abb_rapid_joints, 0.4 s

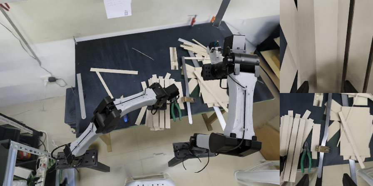R joints -12 75 97 -84 -6 -12, 269 -345 310, 47 0 -88, 2 -100 1, 47. L joints -64 140 122 -67 -12 -59, 249 -128 40, 23 0 -97, -9 -100 -2, 49. Camera -128 -24 912, 47 -2 -88, -7 -100 -1
T_ROB_R: MoveAbsJ [-12.4,75.2,96.8,-84.0,-5.9,-12.3], vmax, fine, tool0;
T_ROB_R: g_MoveTo 46.6;
T_ROB_L: MoveAbsJ [-64.5,139.7,122.3,-66.7,-12.1,-58.8], vmax, fine, tool0;
T_ROB_L: g_MoveTo 49.0;

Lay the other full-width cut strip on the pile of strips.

T_ROB_R: MoveAbsJ [-11.4,75.2,96.0,-83.1,-5.9,-12.2], vmax, fine, tool0;
T_ROB_R: g_MoveTo 34.3;
T_ROB_L: MoveAbsJ [-63.4,134.1,128.2,-76.8,-12.4,-58.2], vmax, fine, tool0;
T_ROB_L: g_MoveTo 50.2;
